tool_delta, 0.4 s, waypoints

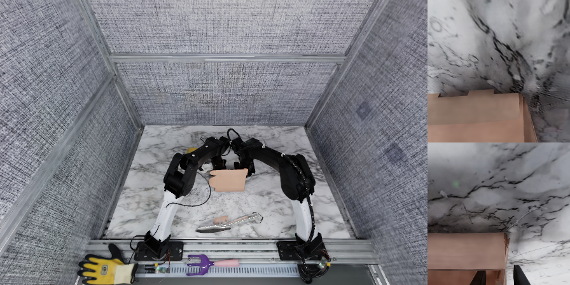R 151 853 464, -2 100 -6, 100 2 1, 26. L 41 865 468, 21 96 -18, 25 12 96, 0. Camera 881, 0 77 64, 100 0 0

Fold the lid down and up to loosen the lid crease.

R500498499501500500499 L508494498503501498500
